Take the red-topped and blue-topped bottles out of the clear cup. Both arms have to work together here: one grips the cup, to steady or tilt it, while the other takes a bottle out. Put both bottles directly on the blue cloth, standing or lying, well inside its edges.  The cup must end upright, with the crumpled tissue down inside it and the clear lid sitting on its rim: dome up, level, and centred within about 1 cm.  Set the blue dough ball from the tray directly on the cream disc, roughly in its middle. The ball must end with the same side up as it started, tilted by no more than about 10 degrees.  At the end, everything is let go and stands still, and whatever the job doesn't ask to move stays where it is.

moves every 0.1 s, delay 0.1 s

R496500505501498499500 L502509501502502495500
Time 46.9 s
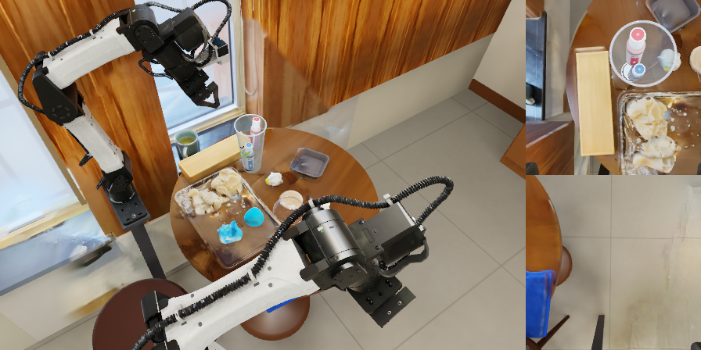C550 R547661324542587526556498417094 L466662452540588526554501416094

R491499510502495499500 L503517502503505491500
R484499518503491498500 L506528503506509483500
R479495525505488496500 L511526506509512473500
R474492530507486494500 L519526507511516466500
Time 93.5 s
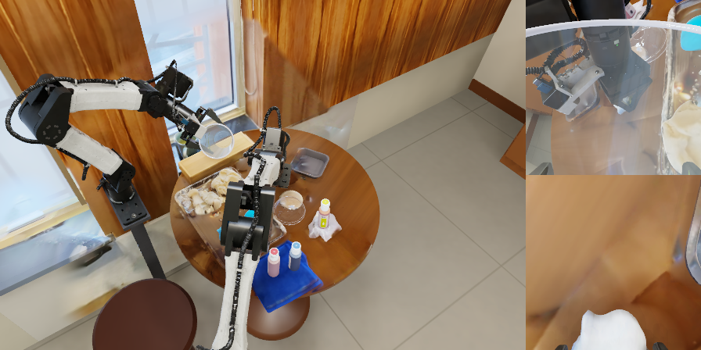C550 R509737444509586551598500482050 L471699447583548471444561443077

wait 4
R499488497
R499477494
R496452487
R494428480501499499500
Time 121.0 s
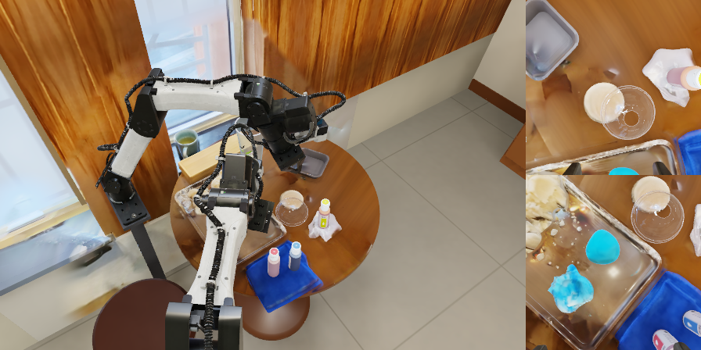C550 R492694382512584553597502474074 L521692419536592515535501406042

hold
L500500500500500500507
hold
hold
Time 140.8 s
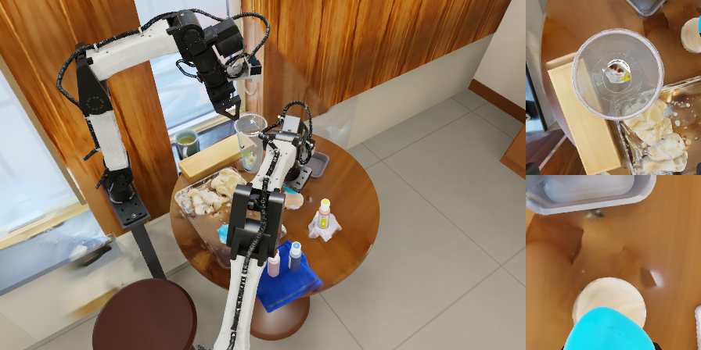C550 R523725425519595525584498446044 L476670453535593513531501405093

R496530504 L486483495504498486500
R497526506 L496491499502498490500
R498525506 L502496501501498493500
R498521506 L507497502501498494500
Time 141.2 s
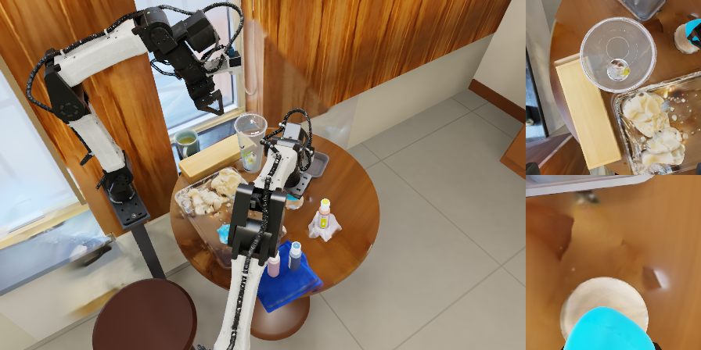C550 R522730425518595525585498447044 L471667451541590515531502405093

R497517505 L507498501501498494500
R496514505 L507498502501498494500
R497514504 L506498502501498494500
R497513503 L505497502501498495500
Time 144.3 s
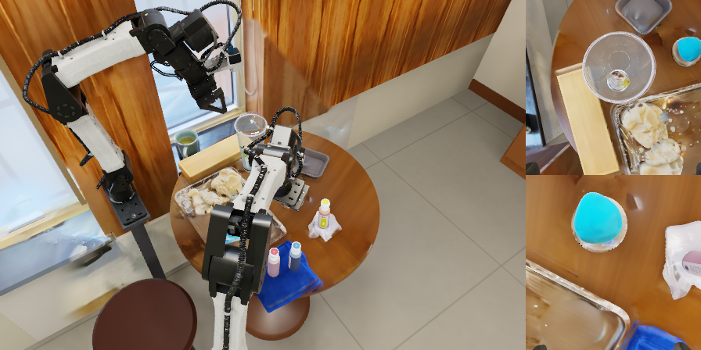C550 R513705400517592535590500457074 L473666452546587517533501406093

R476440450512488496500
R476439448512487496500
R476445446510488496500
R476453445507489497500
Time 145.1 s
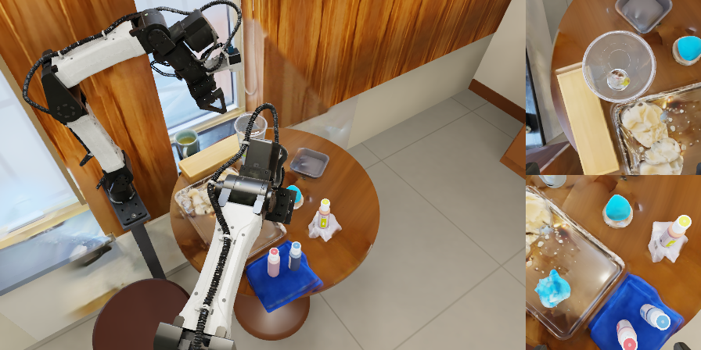C550 R503676376515582556597500474074 L473666452545588517533501406093

R493500488498498501500
R494499491
R495498491
R495498492
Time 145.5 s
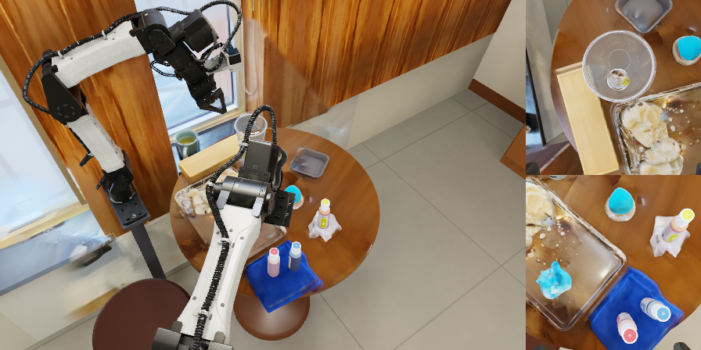C550 R502676375514583554597500475074 L473666452545588517533501406093

R496497493
R496497495
R498499497
hold
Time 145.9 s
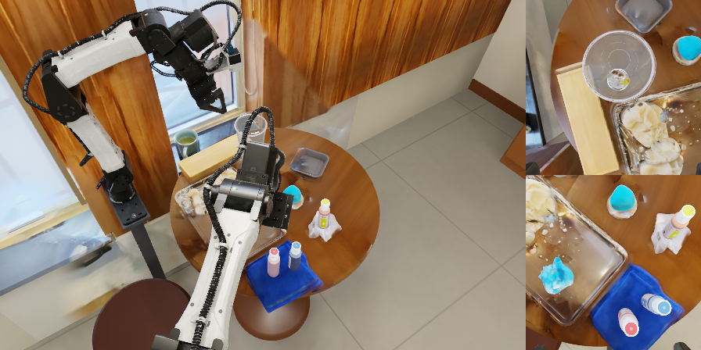C550 R501675373514583555597500476074 L473666452545588517533501406093

hold
hold
hold
hold
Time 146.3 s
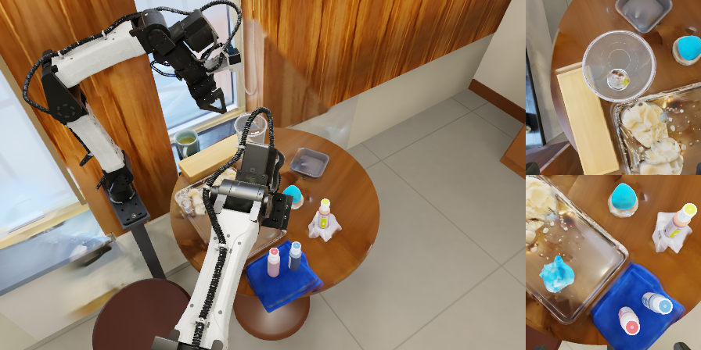C550 R501676373514583554597500476074 L473666452545588517533501406093

hold
hold
hold
hold
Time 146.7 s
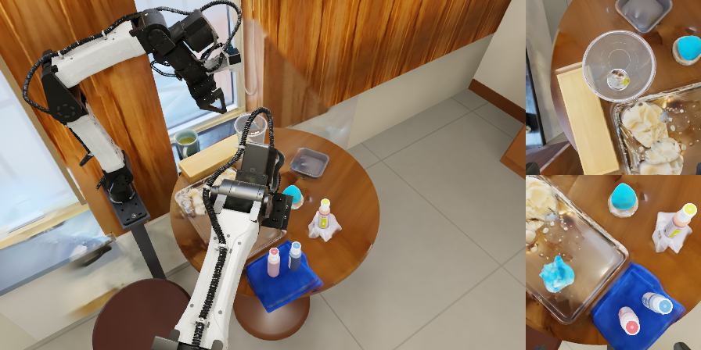C550 R501676373514583554597500476074 L473666452545588517533501406093

hold
hold
hold
hold
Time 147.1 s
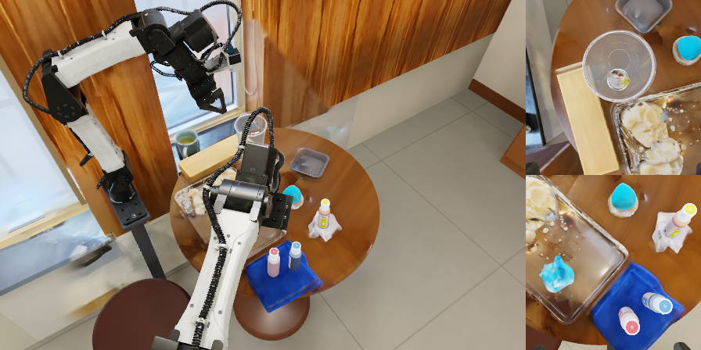C550 R501676373514583554597500476074 L473666452545588517533501406093

hold
hold
hold
hold
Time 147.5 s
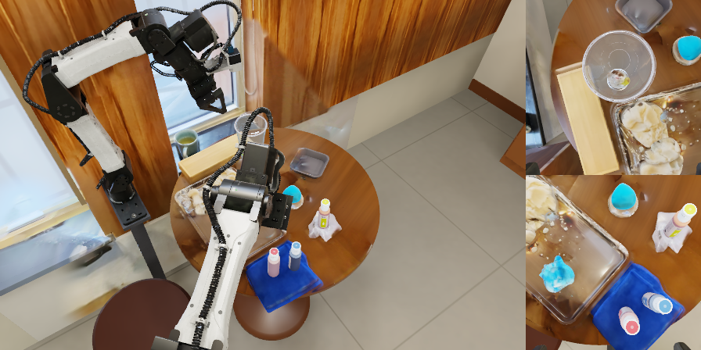C550 R501676373514583554597500476074 L473666452545588517533501406093

done
